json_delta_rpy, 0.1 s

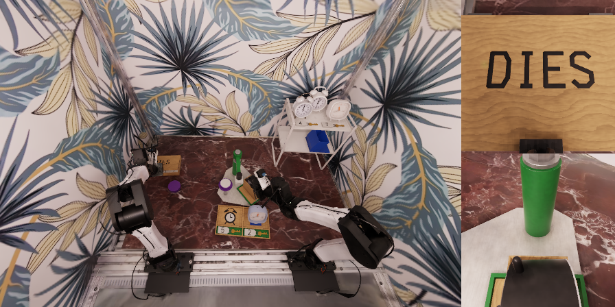R 327 -83 111, 72 50 -48, 59 -81 3, 42. L 427 439 79, 57 3 -82, 6 -100 1, 5. Camera -94 68 887, 62 -3 -79, -1 -100 3

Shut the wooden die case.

{"right": {"grip": 0.31}, "left": {"position": {"x": -0.7, "y": -0.1, "z": -6.3}, "rotation": {"roll": 0.0, "pitch": 0.4, "yaw": -0.1}, "grip": 0.05}}
